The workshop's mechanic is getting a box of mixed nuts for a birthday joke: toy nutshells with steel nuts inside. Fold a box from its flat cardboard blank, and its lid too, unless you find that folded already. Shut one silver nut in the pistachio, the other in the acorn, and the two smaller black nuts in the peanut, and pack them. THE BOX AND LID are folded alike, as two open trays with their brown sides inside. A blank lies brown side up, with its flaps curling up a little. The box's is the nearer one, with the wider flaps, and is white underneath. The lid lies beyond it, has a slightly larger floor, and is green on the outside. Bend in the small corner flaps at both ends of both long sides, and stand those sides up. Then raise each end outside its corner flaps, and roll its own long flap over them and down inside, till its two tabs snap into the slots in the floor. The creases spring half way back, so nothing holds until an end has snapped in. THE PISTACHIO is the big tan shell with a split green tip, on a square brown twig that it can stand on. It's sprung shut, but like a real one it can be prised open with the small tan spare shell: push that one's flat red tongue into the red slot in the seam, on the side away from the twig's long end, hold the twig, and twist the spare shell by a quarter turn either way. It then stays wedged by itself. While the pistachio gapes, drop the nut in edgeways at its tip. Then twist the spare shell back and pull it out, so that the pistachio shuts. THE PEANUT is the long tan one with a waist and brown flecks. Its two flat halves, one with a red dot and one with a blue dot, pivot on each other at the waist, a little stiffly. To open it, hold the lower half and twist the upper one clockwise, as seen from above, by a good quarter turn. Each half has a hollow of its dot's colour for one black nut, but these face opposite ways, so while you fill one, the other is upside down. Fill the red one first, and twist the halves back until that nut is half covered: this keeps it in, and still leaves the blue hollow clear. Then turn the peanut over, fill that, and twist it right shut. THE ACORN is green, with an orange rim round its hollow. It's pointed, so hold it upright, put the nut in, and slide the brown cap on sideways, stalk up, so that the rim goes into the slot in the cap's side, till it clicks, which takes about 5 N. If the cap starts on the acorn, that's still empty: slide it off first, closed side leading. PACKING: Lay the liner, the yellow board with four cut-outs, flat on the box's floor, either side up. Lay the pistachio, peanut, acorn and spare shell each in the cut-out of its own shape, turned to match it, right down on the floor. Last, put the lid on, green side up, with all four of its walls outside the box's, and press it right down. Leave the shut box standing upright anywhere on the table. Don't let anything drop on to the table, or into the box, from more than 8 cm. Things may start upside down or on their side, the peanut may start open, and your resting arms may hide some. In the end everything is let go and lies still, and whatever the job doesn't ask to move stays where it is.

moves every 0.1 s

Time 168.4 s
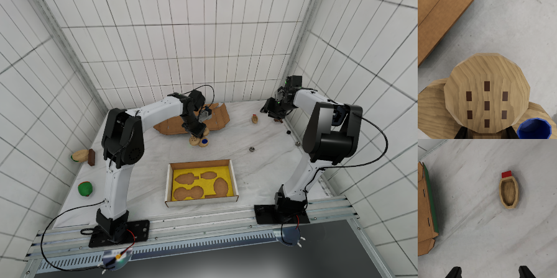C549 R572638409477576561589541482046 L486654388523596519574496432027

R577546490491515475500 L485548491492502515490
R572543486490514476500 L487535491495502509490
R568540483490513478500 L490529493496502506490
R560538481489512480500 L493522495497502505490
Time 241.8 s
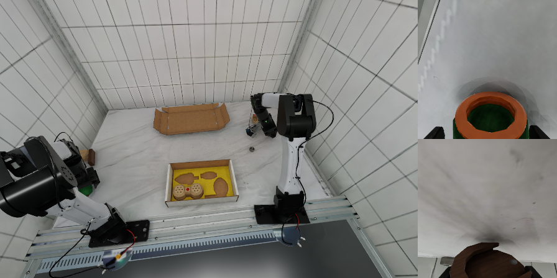C549 R589662404550587503490502600055 L366667320477597489578525558066

R507508512503499495490 L502501501
R506506511502499495490 L502501501
R505506510501499496490 L502501501
R505506508501499496490 L502501501
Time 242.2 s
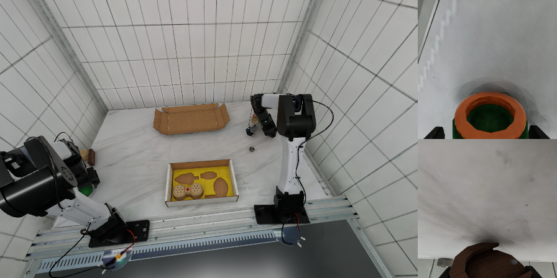C549 R589662404550586505490500600055 L366668320477597489578525558066

R505506508501499496490 L502501501
R505506508500499496490
R505506508500499496490
R505506507500499496490
R505506507500499496490
R505506507500499496490
R505506507500499496490
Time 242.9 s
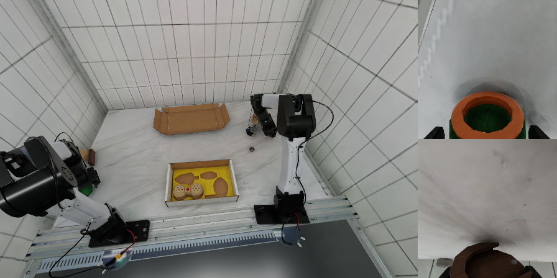C549 R589662405551586505490500600055 L367668320478597489578524558066

R505506507500499496490
R504505507500499496490
R502505506
R500505504
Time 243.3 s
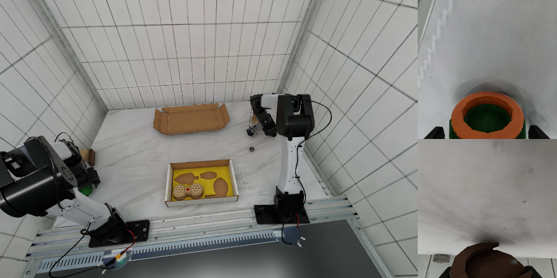C549 R590662406555584505490501599055 L367668320478597489578524558066

R499505503
R498505503
R498505503
R498505503
R498505503
R498505503
R498505502
